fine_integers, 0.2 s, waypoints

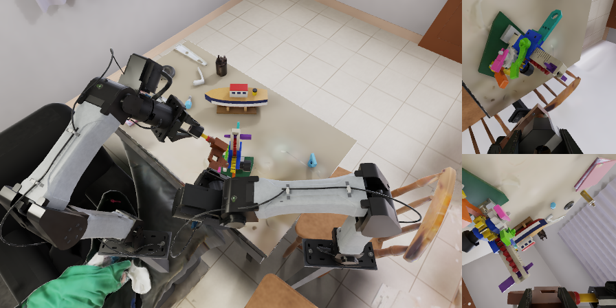R 138 72 229, 80 24 -54, 13 82 56, 23. L 233 127 295, 25 -60 -76, 57 -55 62, 33. Camera -189 0 857, 53 3 -85, 5 -100 -1
13753,7198,22883,4717,21530,5830,2338,23258,12671,29514,22825,8473,338,3272

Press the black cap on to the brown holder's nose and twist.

13774,7191,22911,4720,21517,5831,0,23000,11894,28800,22798,8637,300,0
